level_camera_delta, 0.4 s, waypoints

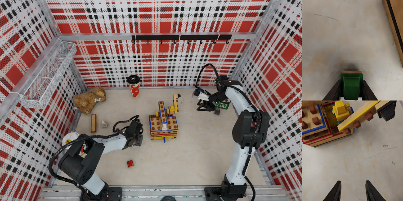R 284 739 564, -55 82 15, 26 0 97, 39. L -98 873 425, 10 88 47, 98 0 -21, 30. Camera 899, 0 77 64, 100 1 0

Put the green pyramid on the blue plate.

R500500500500500500499 L530354478498534502487
